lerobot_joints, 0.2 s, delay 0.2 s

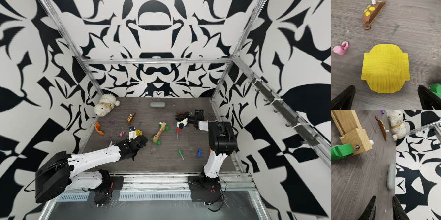R joints -1 111 55 19 -60 -103, 429 -159 104, 40 87 -29, 42 11 90, 23. L joints -52 80 39 -21 -39 -53, 258 150 78, 70 15 -70, 20 -98 0, 91. Camera -54 -57 801, 63 -1 -78, -1 -100 1
{"right_j1.pos": -0.7, "right_j2.pos": 110.6, "right_j3.pos": 55.4, "right_j4.pos": 19.0, "right_j5.pos": -60.4, "right_j6.pos": -102.8, "right_grip.pos": 25, "left_j1.pos": -52.1, "left_j2.pos": 79.5, "left_j3.pos": 38.6, "left_j4.pos": -21.3, "left_j5.pos": -39.5, "left_j6.pos": -52.8, "left_grip.pos": 99}

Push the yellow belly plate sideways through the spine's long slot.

{"right_j1.pos": -0.7, "right_j2.pos": 110.6, "right_j3.pos": 55.4, "right_j4.pos": 19.0, "right_j5.pos": -60.4, "right_j6.pos": -102.8, "right_grip.pos": 25, "left_j1.pos": -49.4, "left_j2.pos": 81.5, "left_j3.pos": 37.7, "left_j4.pos": -16.7, "left_j5.pos": -37.9, "left_j6.pos": -49.5, "left_grip.pos": 100}
